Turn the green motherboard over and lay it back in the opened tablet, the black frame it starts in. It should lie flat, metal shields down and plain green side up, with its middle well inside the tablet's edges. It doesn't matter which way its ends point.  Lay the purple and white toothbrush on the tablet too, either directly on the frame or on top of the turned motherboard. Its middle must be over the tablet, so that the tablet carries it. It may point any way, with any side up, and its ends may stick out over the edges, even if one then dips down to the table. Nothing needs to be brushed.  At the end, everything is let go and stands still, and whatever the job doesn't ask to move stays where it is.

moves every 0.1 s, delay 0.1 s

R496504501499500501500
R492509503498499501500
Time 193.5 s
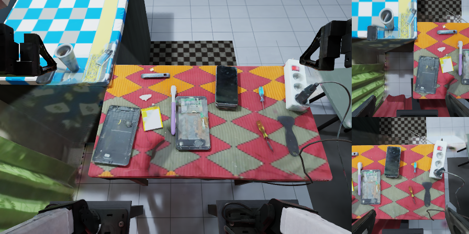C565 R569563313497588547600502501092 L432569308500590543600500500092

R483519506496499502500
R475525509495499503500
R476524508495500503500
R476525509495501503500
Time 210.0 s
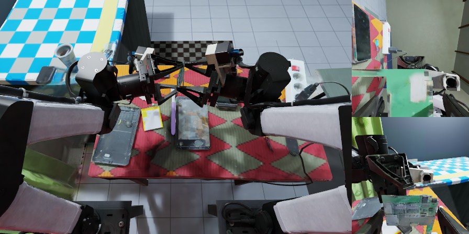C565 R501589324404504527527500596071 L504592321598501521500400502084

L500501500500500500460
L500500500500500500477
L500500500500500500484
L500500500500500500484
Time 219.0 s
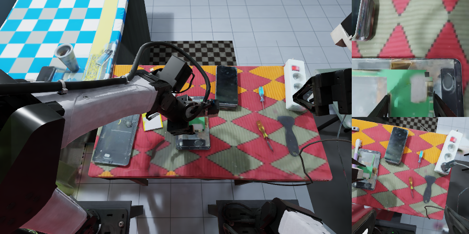C565 R568575303490590543598501520090 L512635304548588501500501400057

L499505499
L499504499
L499505499
L499504500
L499504500
L499502500
hold
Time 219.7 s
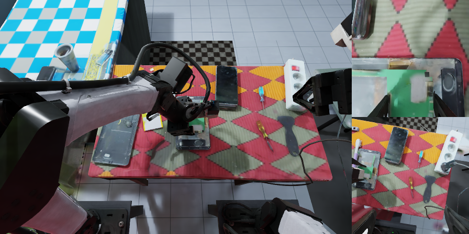C565 R568575303490590543598501520090 L512636303547588500500500400057

hold
hold
L499500501500500501514
L499500501500500501509
L499500501500500500505
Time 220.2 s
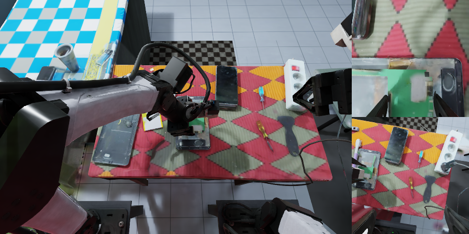C565 R568575303490590543598501520090 L512636303547588499500499400063

hold
hold
hold
hold
L499501500500500500513
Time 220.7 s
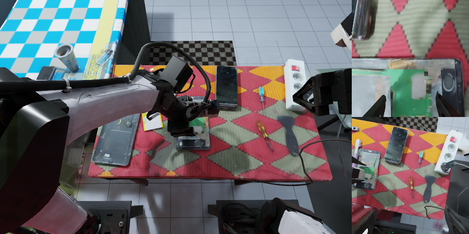C565 R568575303490590543598501520090 L512636304547588500500500400065

L499501500500500500513
L499501499499500500506
hold
hold
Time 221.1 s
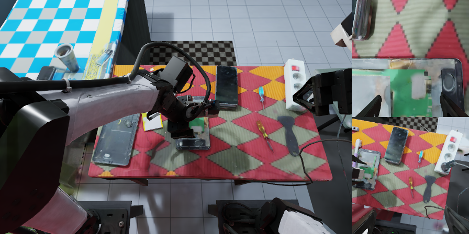C565 R568575303490590543598501520090 L512636303547588499500499400077

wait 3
L501497500501500500500
L501493500502500499500
L501486502504499498500
L502478504506499496500
L501468505508499495500
L500461506509499493500
R497503501499500501500 L489458505508496493500
R493505503 L479458502506493494500
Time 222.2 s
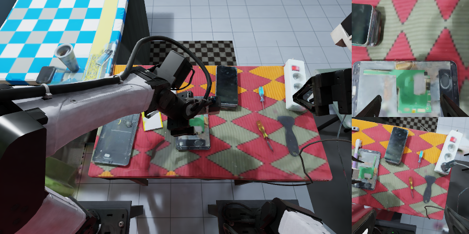C565 R568575302490590543598501520090 L513629305551586504500505400077

R494505503 L481469501504494496500
R488511505497501502500 L477475499501493496500
R482516508495502503500 L471479496499491497500
R478522509493503503500 L463474497499489496500
